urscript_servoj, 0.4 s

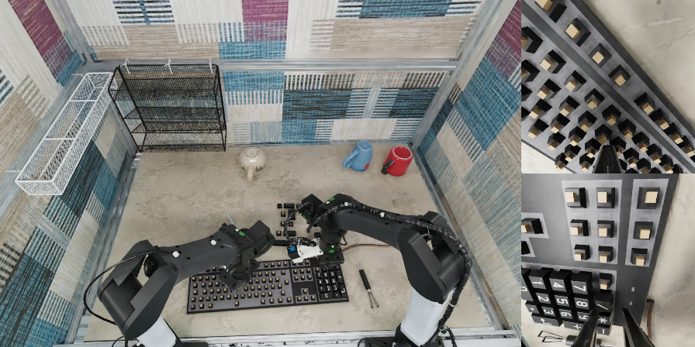R joints 35 104 69 -62 -3 -57, 228 -130 39, -16 -3 -99, 99 4 -16, 22. L joints -45 94 54 -51 0 -93, 183 120 29, -2 2 -100, 74 -67 -3, 0. Camera -117 55 899, 63 0 -78, -2 -100 -2
servoj([0.6138, 1.8229, 1.2015, -1.0869, -0.0545, -0.9985]) # right
rq_move(194) # right
servoj([-0.7933, 1.6410, 0.9423, -0.8958, -0.0081, -1.6232]) # left
rq_move(255) # left

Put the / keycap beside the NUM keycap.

servoj([0.6195, 1.8213, 1.1735, -1.0630, -0.0798, -0.9970]) # right
rq_move(193) # right
servoj([-0.7954, 1.6729, 0.9058, -0.8031, -0.0076, -1.6164]) # left
